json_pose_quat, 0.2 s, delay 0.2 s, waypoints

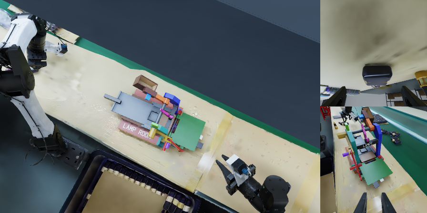R 209 -170 204, 37 84 -41, 91 -41 0, 23. L 265 653 56, -31 34 -89, -75 -66 0, 86. Camera 64 -26 1053, 24 12 -96, 45 -89 0
{"right": {"position": [0.209, -0.170, 0.204], "rotation": [0.298, -0.703, -0.456, -0.457], "gripper": 0.023}, "left": {"position": [0.265, 0.653, 0.056], "rotation": [0.095, -0.886, 0.400, 0.216], "gripper": 0.086}}

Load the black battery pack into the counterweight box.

{"right": {"position": [0.209, -0.169, 0.204], "rotation": [0.297, -0.702, -0.457, -0.457]}, "left": {"position": [0.259, 0.660, 0.056], "rotation": [0.096, -0.880, 0.402, 0.234]}}
